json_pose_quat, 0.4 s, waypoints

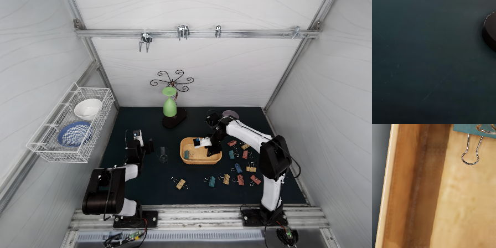R 316 -54 105, -7 32 -94, 99 16 -2, 47. L 382 319 102, 91 5 -42, 8 -99 7, 88. Camera -133 78 880, 64 -1 -77, -1 -100 1
{"right": {"position": [0.316, -0.054, 0.105], "rotation": [0.134, -0.641, -0.749, -0.101], "gripper": 0.047}, "left": {"position": [0.382, 0.319, 0.102], "rotation": [0.007, 0.841, 0.054, 0.538], "gripper": 0.088}}

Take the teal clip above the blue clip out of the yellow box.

{"right": {"position": [0.347, 0.029, 0.098], "rotation": [0.122, -0.686, -0.707, -0.120], "gripper": 0.040}}
